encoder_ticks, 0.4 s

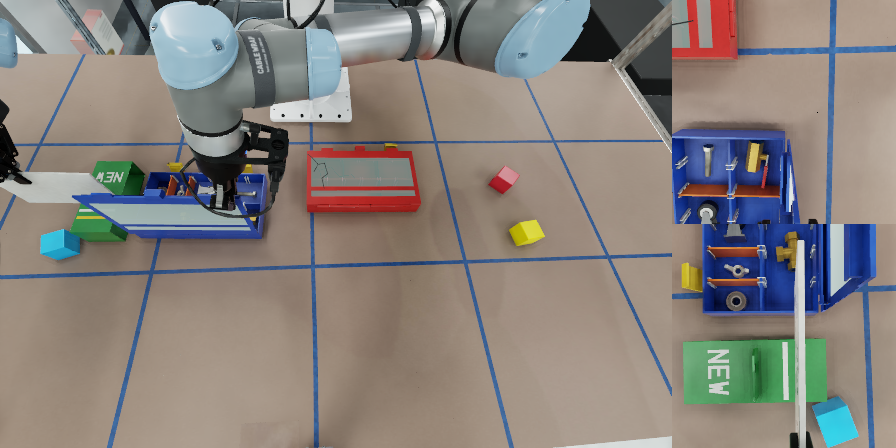R joints 67 -90 115 -95 130 -57, 463 -558 218, 0 0 -100, 100 -3 0, 5. L joints -35 -165 -63 -92 -118 -156, 520 -157 223, -1 -17 -98, 100 -4 0, 30. Camera 803 7 704, -41 7 -91, 5 100 5
2815,1029,3361,967,3529,1395,5,1645,166,1332,998,702,273,30

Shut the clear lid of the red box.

2815,1029,3361,967,3529,1395,0,1648,166,1341,988,704,271,30
